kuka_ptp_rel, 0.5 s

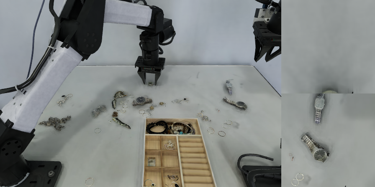R joints 0 77 71 -70 0 0, 269 -310 178, 25 0 -97, 1 -100 0, 24. L joints -39 145 128 -70 -2 -29, 394 0 16, 7 -1 -100, -17 -99 0, 37. Camera -245 -1 426, 81 5 -59, 4 -100 -2

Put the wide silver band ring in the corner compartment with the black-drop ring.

R: GRIP(24.8)
L: PTP_REL {A1 -0.23, A2 0.03, A3 0.80, A4 -0.55, A5 0.07, A6 -0.05}
L: GRIP(32.5)
